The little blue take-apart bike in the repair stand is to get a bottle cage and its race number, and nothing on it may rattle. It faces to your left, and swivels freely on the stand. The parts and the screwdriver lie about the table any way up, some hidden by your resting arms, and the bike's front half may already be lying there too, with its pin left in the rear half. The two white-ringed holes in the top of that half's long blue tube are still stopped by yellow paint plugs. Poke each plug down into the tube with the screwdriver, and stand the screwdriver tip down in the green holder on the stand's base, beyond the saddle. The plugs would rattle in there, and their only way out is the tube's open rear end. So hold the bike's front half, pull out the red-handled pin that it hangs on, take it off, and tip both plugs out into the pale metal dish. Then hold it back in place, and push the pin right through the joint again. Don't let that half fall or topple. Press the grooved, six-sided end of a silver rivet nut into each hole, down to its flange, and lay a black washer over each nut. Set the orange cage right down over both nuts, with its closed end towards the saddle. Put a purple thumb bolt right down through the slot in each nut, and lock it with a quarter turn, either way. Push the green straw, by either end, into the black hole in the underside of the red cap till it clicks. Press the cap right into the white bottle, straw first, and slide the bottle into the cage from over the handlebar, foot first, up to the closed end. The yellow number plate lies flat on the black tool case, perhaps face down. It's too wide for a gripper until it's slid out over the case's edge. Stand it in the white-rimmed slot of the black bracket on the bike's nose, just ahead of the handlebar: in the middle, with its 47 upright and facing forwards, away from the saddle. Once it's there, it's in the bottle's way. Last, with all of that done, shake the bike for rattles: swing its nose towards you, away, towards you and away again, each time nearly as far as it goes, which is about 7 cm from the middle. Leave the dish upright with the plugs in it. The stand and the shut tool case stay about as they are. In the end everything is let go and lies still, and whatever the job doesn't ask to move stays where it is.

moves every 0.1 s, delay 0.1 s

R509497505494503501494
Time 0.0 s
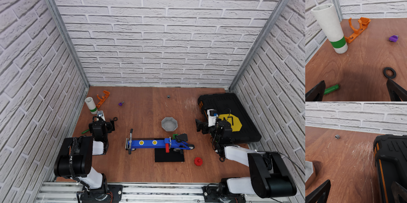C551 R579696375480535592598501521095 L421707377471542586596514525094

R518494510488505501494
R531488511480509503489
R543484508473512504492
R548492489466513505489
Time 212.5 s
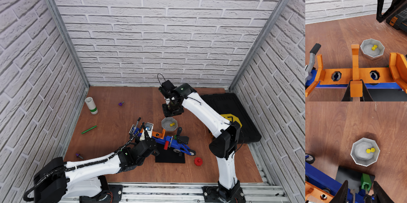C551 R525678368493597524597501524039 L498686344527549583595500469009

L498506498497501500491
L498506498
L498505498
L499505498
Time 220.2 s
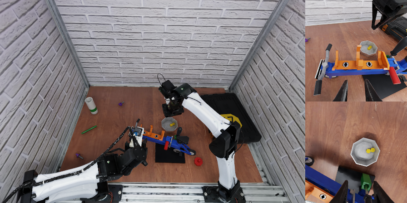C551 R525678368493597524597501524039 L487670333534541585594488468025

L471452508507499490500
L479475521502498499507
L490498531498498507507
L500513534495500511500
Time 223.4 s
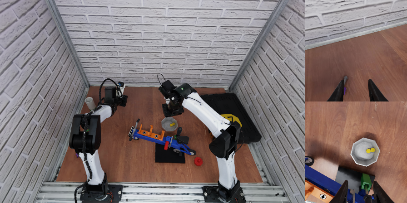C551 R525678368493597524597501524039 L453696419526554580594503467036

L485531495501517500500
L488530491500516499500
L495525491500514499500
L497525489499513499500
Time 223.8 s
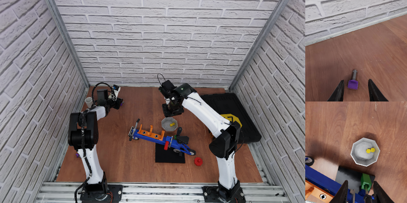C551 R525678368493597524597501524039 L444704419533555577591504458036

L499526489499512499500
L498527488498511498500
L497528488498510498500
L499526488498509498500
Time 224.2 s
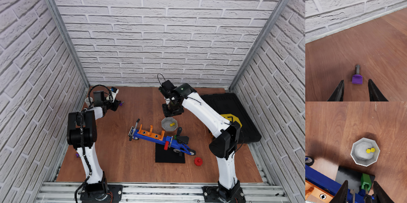C551 R525678368493597524597501524039 L441707417537556574588504453036

L501524488498509498500
L502523489498508498500
L502522489497508497500
L502523489497507497500
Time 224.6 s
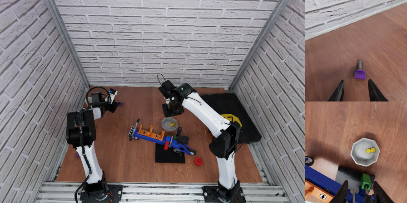C551 R525678368493597524597501524039 L439709417538556573587505451036

L502522489497507497500
L504519490497506497500
L505516490498506497500
L506515491498506497500
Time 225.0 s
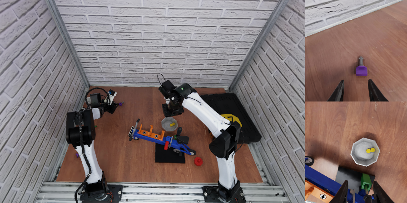C551 R525678368493597524597501524039 L438711416540557572586504449036

L506515491498505497500
L506515491498505497500
L506515491497505497500
L505514492498504497500
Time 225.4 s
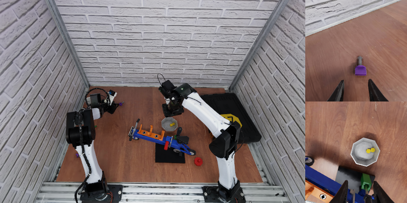C551 R525678368493597524597501524039 L439713415542557571585503447036

L504509495499503498500
L503503497
L501498501
L500497502
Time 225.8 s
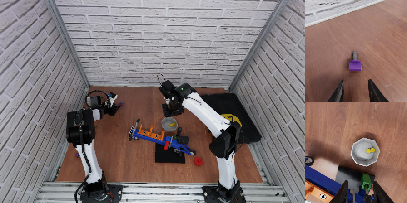C551 R525678368493597524597501524039 L440715413545557569584501445036

L499498502
L499499501
hold
hold
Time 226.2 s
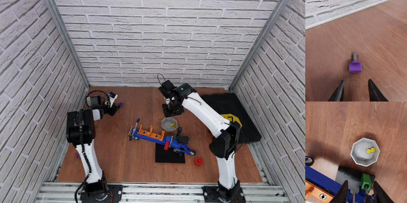C551 R525678368493597524597501524039 L440715414545557569583501445036

hold
L503504506
L506507511
L508509514
L507507516
L508501516
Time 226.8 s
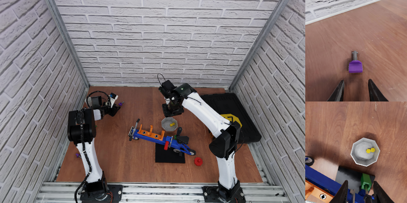C551 R525678368493597524597501524039 L441719415546558568583500444036

L506499516502497501500
L504498514502497501500
L503499514501497501500
L503499514
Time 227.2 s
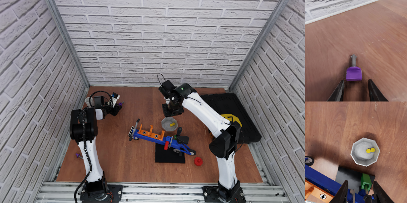C551 R525678368493597524597501524039 L442721417545557568583501444036

L504500514
L504500512
L503499510
L501497509
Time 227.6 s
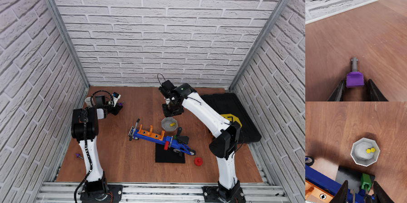C551 R525678368493597524597501524039 L443722419545557569583501445036

L501496508
L501496507
L501496507
L501496507
L501497506
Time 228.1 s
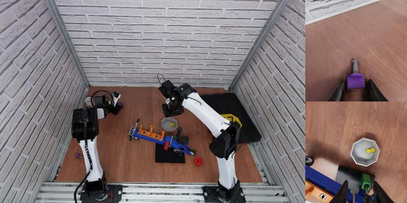C551 R525678368493597524597501524039 L443721420544557569584501445036

L500499503
hold
hold
hold
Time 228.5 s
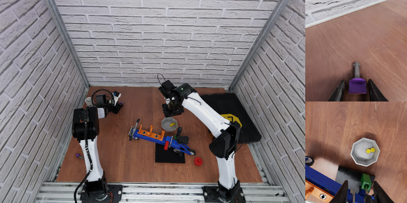C551 R525678368493597524597501524039 L443721421543557570584502446036

L500500500500500500463
L500500500500500500463
L500500500500500500477
L500500500500500500477
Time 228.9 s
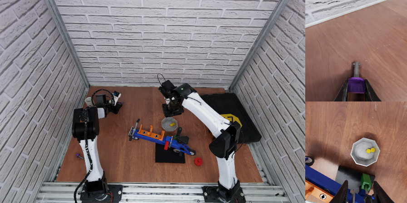C551 R525678368493597524597501524039 L443721421543557570584502446024

L500500500500500500477
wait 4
L500491500
L500483500
L506469493494496497490
L512455486489492494490
L519446477483486492490
L523441473480482490490
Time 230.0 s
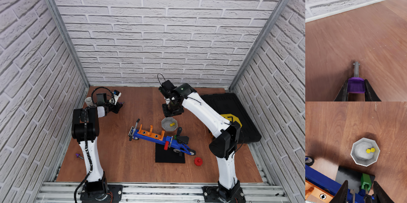C551 R525678368493597524597501524039 L446715418542563566587493452024

L523448467477478489490
L521460461473475489490
L519468454471473489490
L518469452471471489490
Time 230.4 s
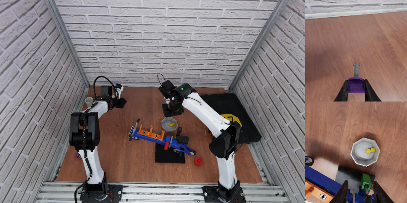C551 R525678368493597524597501524039 L455702411537571560592478469024

L518464450472470489490
L518459449473469489490
L519455448474469489490
L519455445474469489490
